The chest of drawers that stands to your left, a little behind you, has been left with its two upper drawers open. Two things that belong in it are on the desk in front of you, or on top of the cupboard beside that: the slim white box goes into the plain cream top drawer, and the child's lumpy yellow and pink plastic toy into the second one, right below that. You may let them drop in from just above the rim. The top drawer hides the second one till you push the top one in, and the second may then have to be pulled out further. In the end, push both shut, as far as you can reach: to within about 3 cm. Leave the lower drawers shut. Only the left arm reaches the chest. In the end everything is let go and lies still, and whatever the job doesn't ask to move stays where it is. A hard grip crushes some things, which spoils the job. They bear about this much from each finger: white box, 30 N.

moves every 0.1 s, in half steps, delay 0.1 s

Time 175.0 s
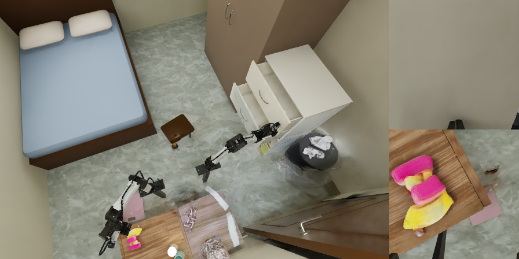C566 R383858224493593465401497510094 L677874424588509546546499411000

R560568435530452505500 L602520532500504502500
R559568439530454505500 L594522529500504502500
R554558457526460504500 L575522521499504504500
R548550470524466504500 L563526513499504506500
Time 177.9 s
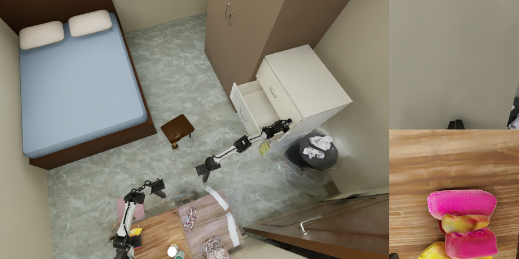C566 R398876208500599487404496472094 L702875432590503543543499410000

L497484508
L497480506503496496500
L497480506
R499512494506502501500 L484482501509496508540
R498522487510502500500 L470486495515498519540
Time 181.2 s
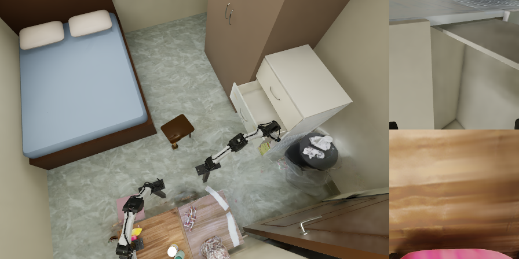C566 R397895204500600498404500472094 L672893424568564537444577470094

L500488500
hold
hold
L500504500
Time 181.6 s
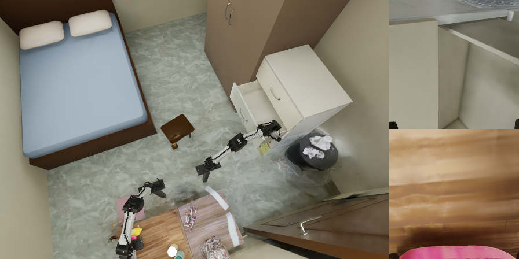C566 R397894204500600498404500472094 L672890424569563537445578471094

L500504500
L500504500
L500504500
L500504500
L500504500
L500504500
L500504500
R500500500500500500460 L500504500
R500500500500500500460 L500504500
R500500500500500500460 L500504500
R500500500500500500460 L500504500
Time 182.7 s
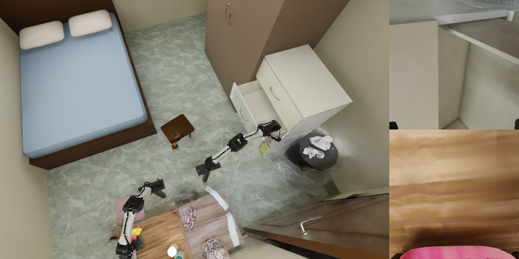C566 R397894204500600498404500472085 L672890424569563537445578471094

R500500500500500500460
hold
L500504500
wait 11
R500492500 L500498486500502500482
R500484500498500500490 L503494470500504502482
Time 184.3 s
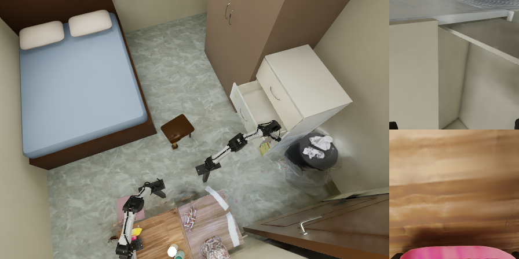C566 R397894204500600498404500472085 L672890424569563537445578471090

R500470502494500501490 L503480436500510502491
R501460504492500501490 L503468399500516502500
R506436511488500500490 L497450353502524500500
R509418516486502502490 L493432330502530498500
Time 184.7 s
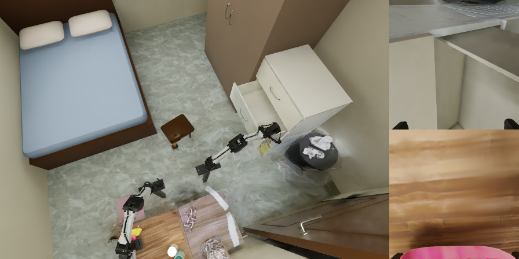C566 R397891204500600495404499472085 L673890416569564533442577473077

R530412524484510497490 L482428322505532497500
R551416531485518491490 L475430327505532497500
R574438539493528484490 L462448331504532499500
R588456542498536479490 L456460332504532501500
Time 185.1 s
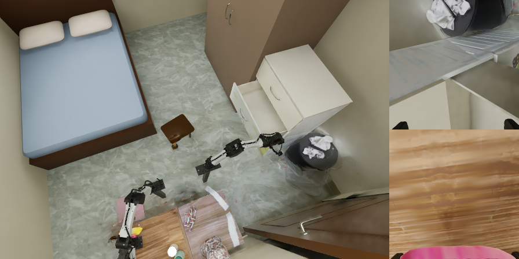C566 R401878206500599485403496476085 L671879387575563521439578485077

R592480544504542476490 L448470333504534501500
R593496551510546475490 L444474332504534499500
R592504555515550474490 L436476334507536497500
R592504553517552473490 L433478338507536495500
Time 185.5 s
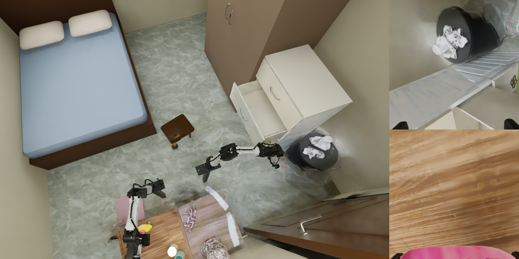C566 R416872212507598482400505492085 L663874358578563507437578498077

R592504553517554473490 L428478341505538493500
R593506551519554473490 L428476345506538491500
R593510551523556474490 L423478350506540489500
R593512547525556474490 L418478352504540487500
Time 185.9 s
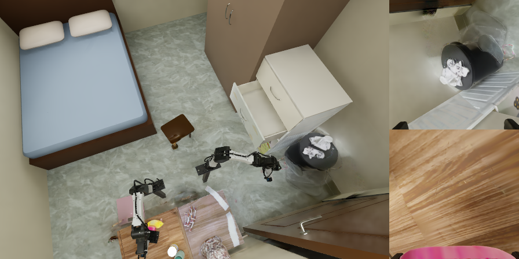C566 R431871219515598485403517514085 L651872331577563490439578514077

R592516544527558474490 L411482357505540485500
R594518543528558477490 L407482358503542482500
R595520537528558479490 L402482365503542482500
R596522533530556479490 L397484370501542480500
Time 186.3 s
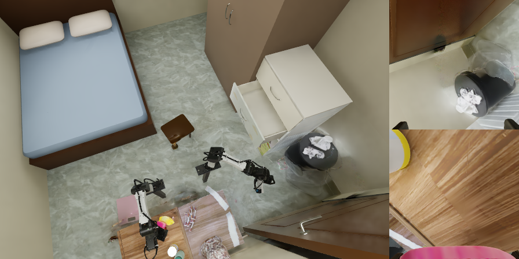C566 R446872227523597492411524539085 L634870305575560472447579531077

R597526527530556481490 L389484377499544480500
R598530519531556483490 L383486382499544480500
R600538518533552485490 L377486389498544479500
R603548514537550488490 L372486394496546479500
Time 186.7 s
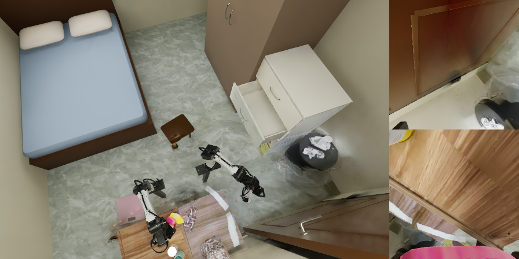C566 R460873233530595498425525561085 L614870284568556453463582544077

R600554511536548490490 L364488405494546479500
R596552511534546492490 L361488411492546478500
R582544508527540495490 L356488420490548478500
R570540506525534496490 L352486428488548478500
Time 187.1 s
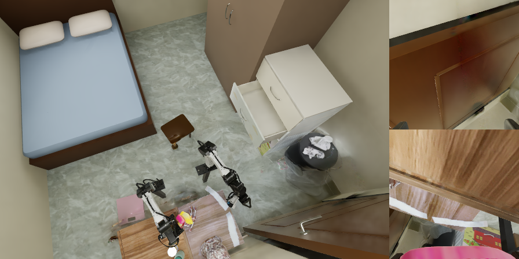C566 R474877237534594505440517578085 L589870268555551434483584551077

R553536501521526498490 L348486439487548480500
R541530497517520497490 L343484446485548479500
R530524493511512498490 L341482460483550481500
R524520492507508497490 L338484472481550482500
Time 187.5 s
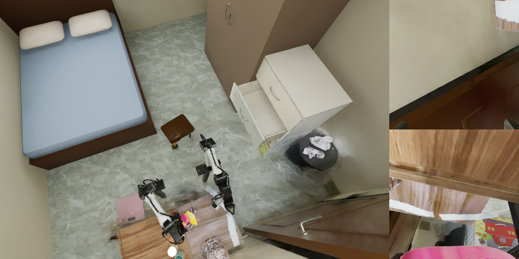C566 R480880239535593509449511585085 L561870258535545418506586550077

R520520491504504499490 L338486488478550484500
R518520491 L336486498478550486500
R517520493 L339486515476550488500
R517520493 L346484524475548490500
